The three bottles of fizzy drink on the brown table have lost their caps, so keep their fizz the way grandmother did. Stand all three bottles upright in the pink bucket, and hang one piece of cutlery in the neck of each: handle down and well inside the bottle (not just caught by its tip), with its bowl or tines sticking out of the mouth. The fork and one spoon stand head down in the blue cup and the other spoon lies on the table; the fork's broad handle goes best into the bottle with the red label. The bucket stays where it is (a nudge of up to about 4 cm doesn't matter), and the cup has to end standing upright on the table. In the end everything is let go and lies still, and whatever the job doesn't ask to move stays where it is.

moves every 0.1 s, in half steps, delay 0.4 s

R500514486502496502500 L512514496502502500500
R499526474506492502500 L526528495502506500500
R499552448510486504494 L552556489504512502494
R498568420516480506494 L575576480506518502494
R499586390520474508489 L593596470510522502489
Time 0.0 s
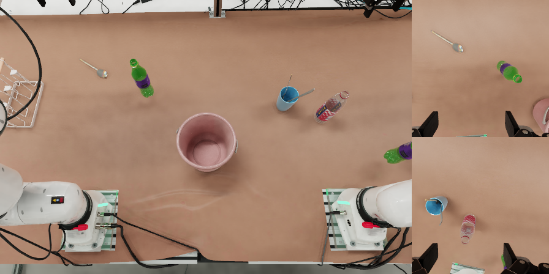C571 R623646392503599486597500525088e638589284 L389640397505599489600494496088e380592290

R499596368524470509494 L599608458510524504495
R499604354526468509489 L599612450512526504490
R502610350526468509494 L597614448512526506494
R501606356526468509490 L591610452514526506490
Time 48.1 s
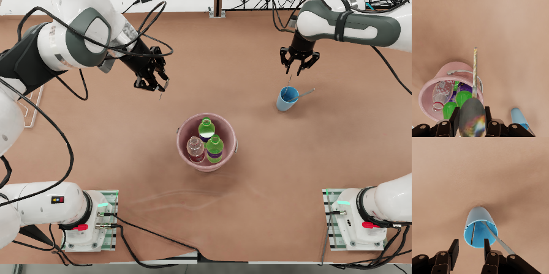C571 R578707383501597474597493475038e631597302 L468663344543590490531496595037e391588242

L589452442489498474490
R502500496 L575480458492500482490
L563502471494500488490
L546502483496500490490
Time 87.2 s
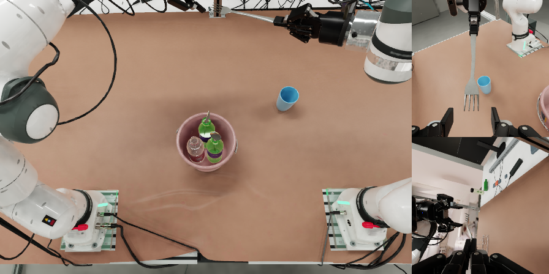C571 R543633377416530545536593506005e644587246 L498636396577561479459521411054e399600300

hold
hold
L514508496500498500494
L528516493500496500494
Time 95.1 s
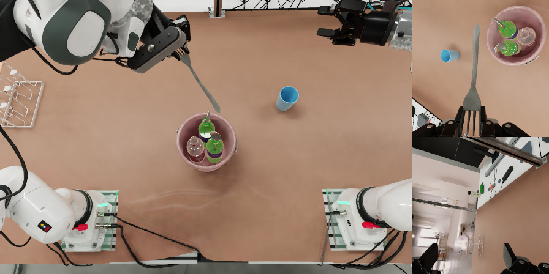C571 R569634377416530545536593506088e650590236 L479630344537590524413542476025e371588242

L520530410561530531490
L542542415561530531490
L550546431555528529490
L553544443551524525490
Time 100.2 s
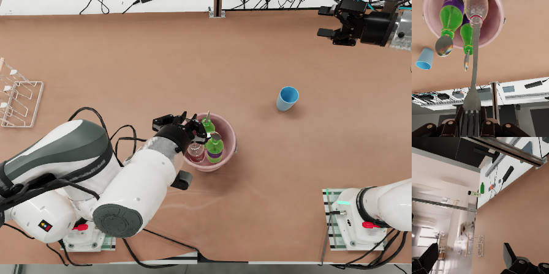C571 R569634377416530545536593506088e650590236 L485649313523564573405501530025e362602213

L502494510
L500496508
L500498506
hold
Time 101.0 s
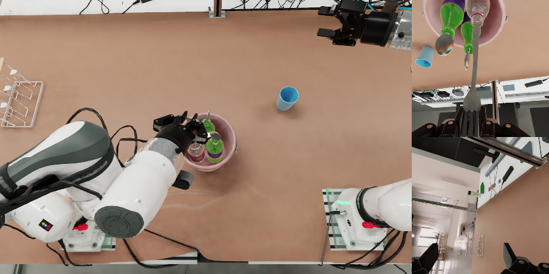C571 R569634377416530545536593506088e650590236 L486649314524563574404501530025e363602212

L500516498
L500522498
L500526498
L500530500
L500534500
L500552500
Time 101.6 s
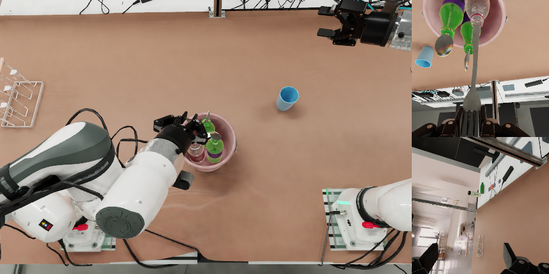C571 R569634377416530545536593506088e650590236 L486650314524563574404501530025e363602212

L502570500
L502588500
L504598500
L506600500
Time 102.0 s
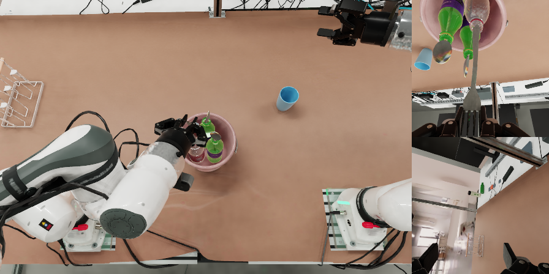C571 R569634377416530545536593506088e650590236 L485655313524563574404501530025e364603211

L508596500
L510574498494502502490
L512564498492502502490
L514556494492502502490
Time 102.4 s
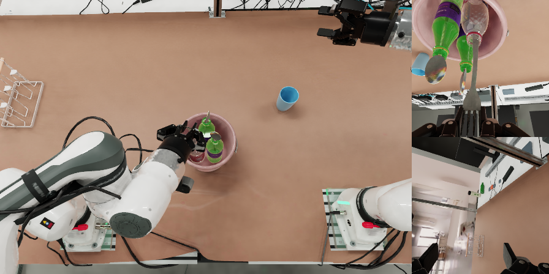C571 R569634377416530545536593506088e650590236 L484668314524561576404501529025e368603209

L514552494492502500490
L514548492494502500490
L514542492494502500490
L512530492494502500490
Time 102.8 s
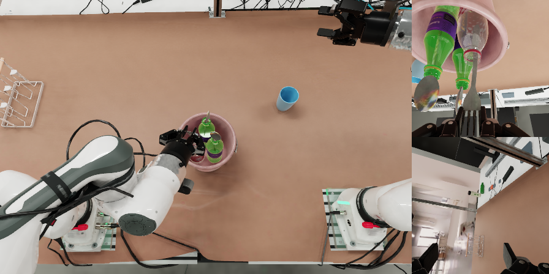C571 R569634377416530545536593506088e650590236 L484678314523561576404500529025e372604208

L512524492494502500490
L512524492492502500490
L514526492492502500490
L514530492492502500490
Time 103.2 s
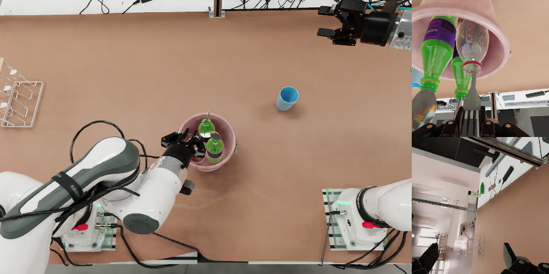C571 R569634377416530545536593506088e650590236 L484683314523561576404500529025e375604207

L514530492492502500490
L514524492494502500490
L514518492494502500490
L514512490494502500490e505480526
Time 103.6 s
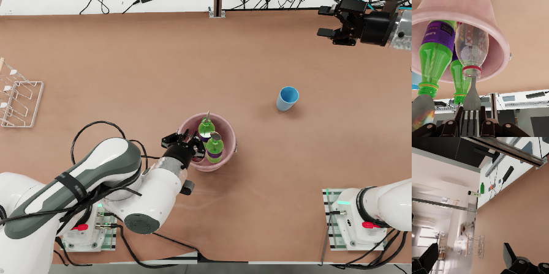C571 R569634377416530545536593506088e650590236 L484685315523561576404500529025e377604207

L514510490492502498490e503480526
L514508490492502498490
L514508490492502498490
L512506490492502500490
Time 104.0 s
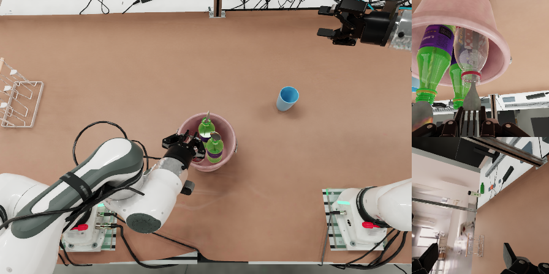C571 R569634377416530545536593506088e650590236 L484687315523561576404499529025e378604207

L512504492494500500490
L510500492
L506500494
L500498496
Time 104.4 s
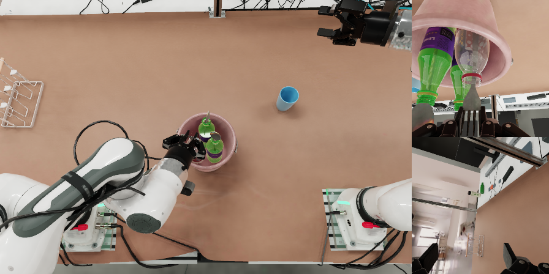C571 R569634377416530545536593506088e650590236 L484688314524562575405500530025e379603208

L498496498
L498496498
L498496498
L498496500
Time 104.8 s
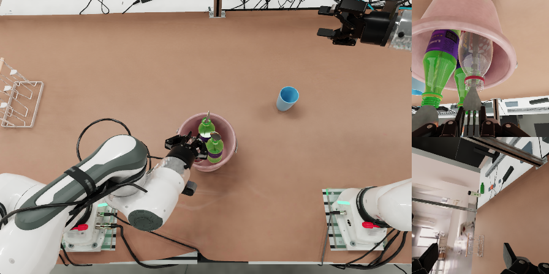C571 R569634377416530545536593506088e650590236 L486689314524564573405501530025e379601210

L498496500
L498496502
L498496502
L498496502
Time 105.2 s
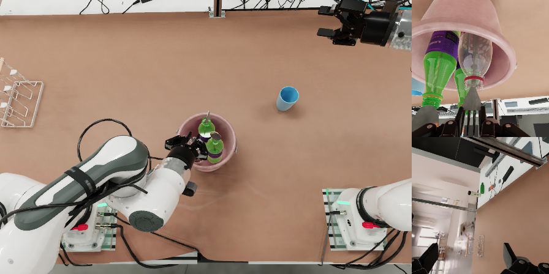C571 R569634377416530545536593506088e650590236 L486689313524564573405501530025e379601211

L498496502
L498496502
L498496502
L498496502
L498496502
L498496502
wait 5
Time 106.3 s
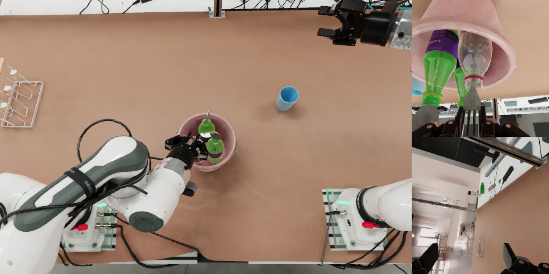C571 R569634377416530545536593506088e650590236 L486688314523563574405501530025e379601210

L498504500
L498504500500500500517
L498504500500500500517
L498504500500500500517
L500502500500500500511
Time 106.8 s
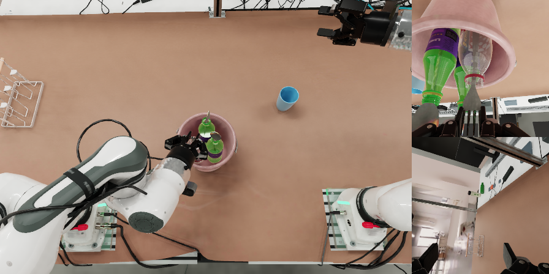C571 R569634377416530545536593506088e650590236 L486688314524563574404501530025e379602210

hold
hold
hold
hold
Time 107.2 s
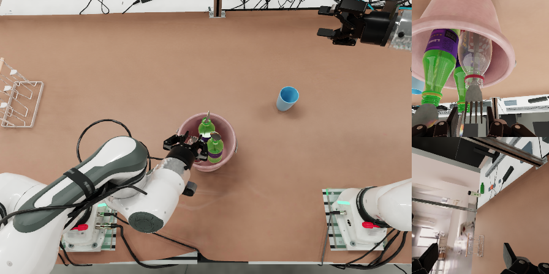C571 R569634377416530545536593506088e650590236 L486688314523563574405501530042e378602210

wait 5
L492490480
L487480460
L473458437498500500506
L462438423498500500506
L452412431498502500525
L443396445498504502520
L443396465498504502533
